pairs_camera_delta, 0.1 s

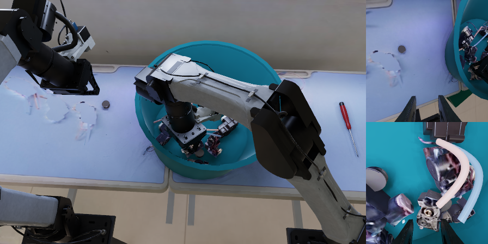R 14 59 741, 16 63 76, 57 57 -59, 38. L -213 -73 658, 33 28 90, 93 7 -37, 31. Camera 719, -3 -47 -88

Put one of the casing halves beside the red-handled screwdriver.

R: position x=+5 y=+10 z=+8 rotation rx=-1.0 ry=+1.3 rz=-0.7 grip=+1 | L: position x=+0 y=+0 z=+0 rotation rx=+0.0 ry=-0.1 rz=+0.0 grip=-1
